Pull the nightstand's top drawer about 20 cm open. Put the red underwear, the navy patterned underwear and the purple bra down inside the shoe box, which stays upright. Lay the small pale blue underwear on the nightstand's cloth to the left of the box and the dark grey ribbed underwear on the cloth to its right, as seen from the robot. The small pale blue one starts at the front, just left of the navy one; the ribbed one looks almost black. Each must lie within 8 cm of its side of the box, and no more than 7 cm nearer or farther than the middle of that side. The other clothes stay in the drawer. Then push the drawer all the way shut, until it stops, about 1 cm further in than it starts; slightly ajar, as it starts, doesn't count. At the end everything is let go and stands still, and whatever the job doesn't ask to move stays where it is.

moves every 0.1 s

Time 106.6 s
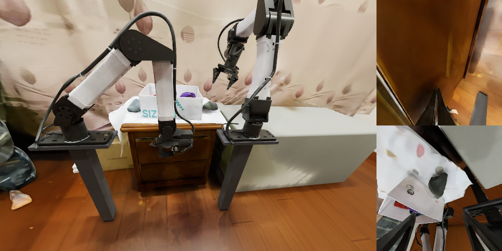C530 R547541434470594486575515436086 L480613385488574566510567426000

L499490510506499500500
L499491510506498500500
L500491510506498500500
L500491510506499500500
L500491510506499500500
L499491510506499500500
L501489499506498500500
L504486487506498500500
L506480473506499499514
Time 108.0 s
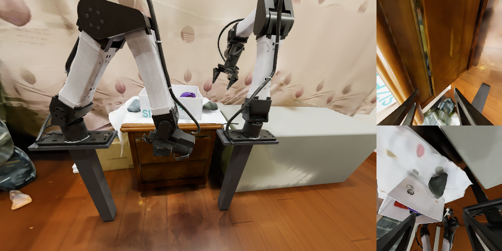C530 R547541434470594486575515436086 L478592369487565575505576435071

L495496467493494494530
L497507476492494496512
L498511481491495497500
L499511482491497498500
L499511482491497499500
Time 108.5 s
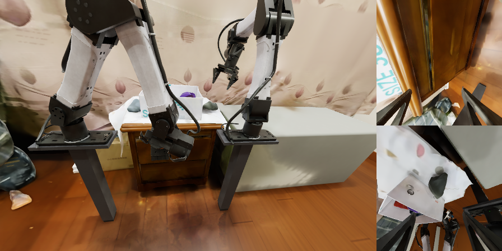C530 R547541434470594486575515436086 L477590367488565575510576436091

L499511482491498499500
L499510484492498500500
L499508488493498500500
L500506492495498500500
L499504495497499501500
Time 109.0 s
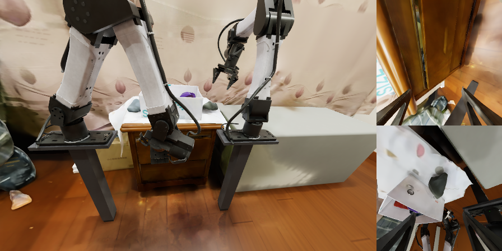C530 R547541434470594486575515436086 L477592363487570570513571431091

L499502497
hold
hold
hold
hold
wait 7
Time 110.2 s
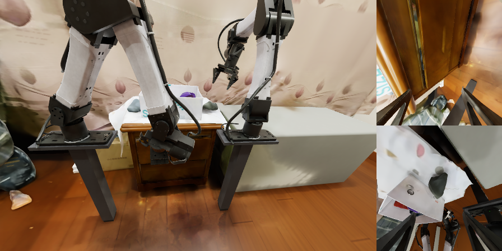C530 R547541434470594486575515436086 L477592362487571569512571430091

hold
hold
hold
hold
hold
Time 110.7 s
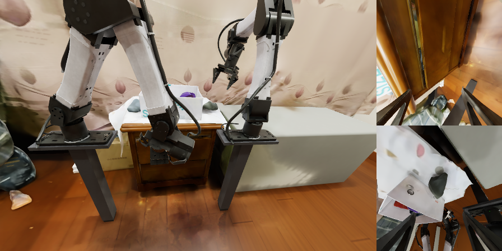C530 R547541434470594486575515436086 L477592362487571569512571430091

hold
hold
hold
hold
hold
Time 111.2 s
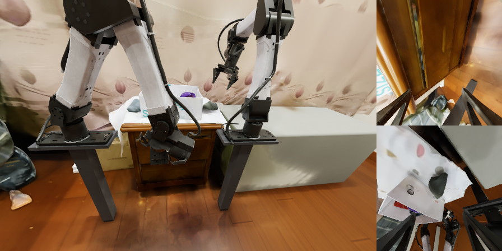C530 R547541434470594486575515436086 L477592362487571570512571430091

done
